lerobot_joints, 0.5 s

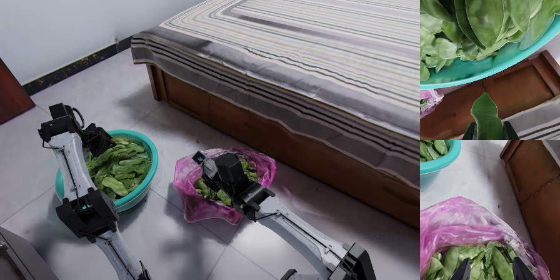R joints 40 78 64 -14 9 -25, 347 28 268, 77 44 -47, 63 -64 44, 41. L joints 31 117 132 -80 32 -101, 433 394 286, 59 -25 -77, 71 62 34, 26. Camera -88 12 890, 67 2 -75, 2 -100 0
{"right_j1.pos": 40.0, "right_j2.pos": 78.3, "right_j3.pos": 63.9, "right_j4.pos": -13.9, "right_j5.pos": 9.4, "right_j6.pos": -25.2, "right_grip.pos": 43, "left_j1.pos": 31.5, "left_j2.pos": 117.2, "left_j3.pos": 132.4, "left_j4.pos": -79.7, "left_j5.pos": 31.6, "left_j6.pos": -100.9, "left_grip.pos": 27}

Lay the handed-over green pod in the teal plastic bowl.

{"right_j1.pos": 38.0, "right_j2.pos": 77.2, "right_j3.pos": 66.4, "right_j4.pos": -20.4, "right_j5.pos": 7.6, "right_j6.pos": -22.5, "right_grip.pos": 44, "left_j1.pos": 33.2, "left_j2.pos": 122.4, "left_j3.pos": 137.1, "left_j4.pos": -78.2, "left_j5.pos": 26.5, "left_j6.pos": -109.6, "left_grip.pos": 25}
